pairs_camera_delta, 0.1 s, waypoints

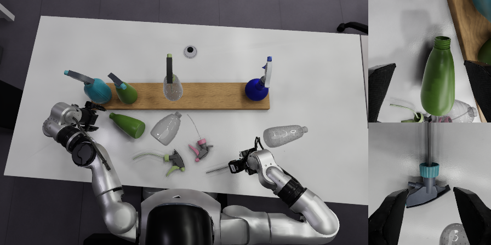R 211 140 770, -3 21 98, -28 -94 19, 45. L -305 -13 801, 23 8 97, 41 -91 -2, 64. Camera 859, -2 -20 -98

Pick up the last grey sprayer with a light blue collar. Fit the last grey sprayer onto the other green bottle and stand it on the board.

R: position x=+0 y=+0 z=+0 rotation rx=-0.4 ry=+0.4 rz=+0.5 grip=-1 | L: position x=+25 y=-4 z=-9 rotation rx=-1.5 ry=+4.1 rz=+1.7 grip=+1
